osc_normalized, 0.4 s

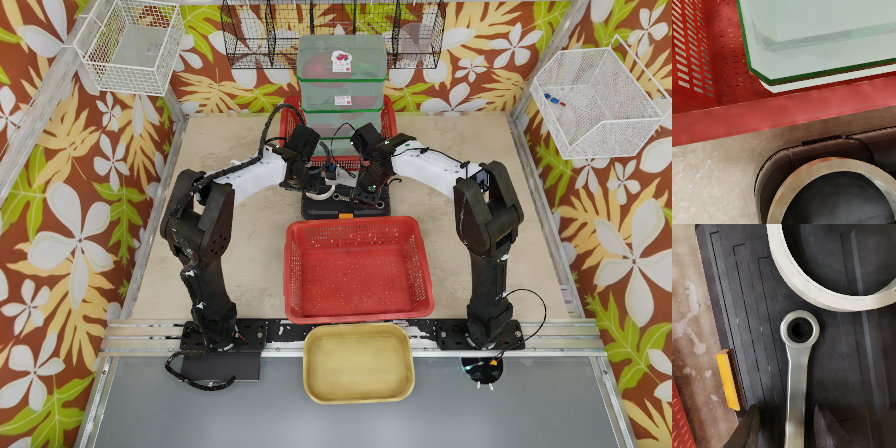R 344 -17 80, 8 35 -93, 98 -21 0, 34. L 400 117 81, 43 -11 -90, -19 -98 3, 36. Camera -185 27 887, 49 1 -87, 0 -100 -1

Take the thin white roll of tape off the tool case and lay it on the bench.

[0.000, 0.006, 0.001, 0.000, 0.002, 0.002, 0.85, 0.001, -0.001, 0.000, 0.000, 0.007, -0.004, 0.80]
